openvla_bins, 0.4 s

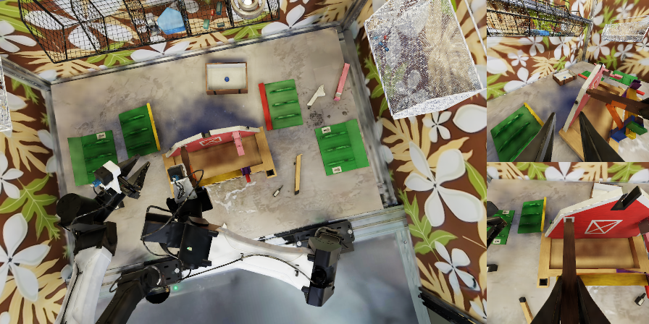R -148 61 667, -18 -55 81, 96 -26 3, 18. L -282 -1 661, 58 -78 24, 81 57 -11, 34. Camera 867, 0 -8 -100

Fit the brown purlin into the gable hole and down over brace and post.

126 124 129 128 128 128 0 128 128 128 128 128 128 94
